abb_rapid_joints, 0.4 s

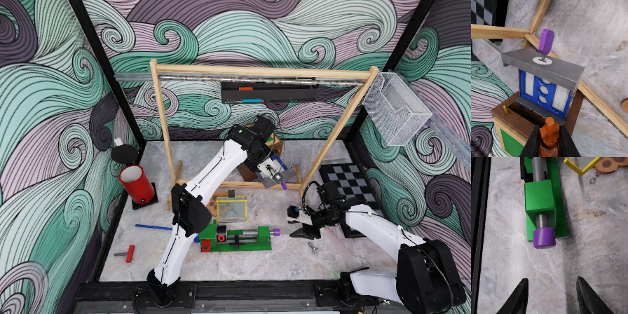R joints 12 74 39 -42 -43 -68, 197 -141 99, 2 70 -71, 100 -7 -4, 45. L joints -40 129 141 -75 5 104, 389 -45 229, 29 -36 -89, -49 74 -46, 18. Camera -128 68 888, 65 0 -76, -1 -100 0
T_ROB_R: MoveAbsJ [11.6,74.2,38.9,-41.6,-43.2,-67.5], vmax, fine, tool0;
T_ROB_R: g_MoveTo 45.3;
T_ROB_L: MoveAbsJ [-40.1,129.1,141.5,-75.1,5.4,104.2], vmax, fine, tool0;
T_ROB_L: g_MoveTo 18.3;

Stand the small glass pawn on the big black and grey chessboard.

T_ROB_R: MoveAbsJ [6.7,74.0,42.6,-56.5,-29.0,-67.7], vmax, fine, tool0;
T_ROB_R: g_MoveTo 45.8;
T_ROB_L: MoveAbsJ [-40.9,129.6,132.6,-66.1,0.0,111.6], vmax, fine, tool0;
T_ROB_L: g_MoveTo 12.0;
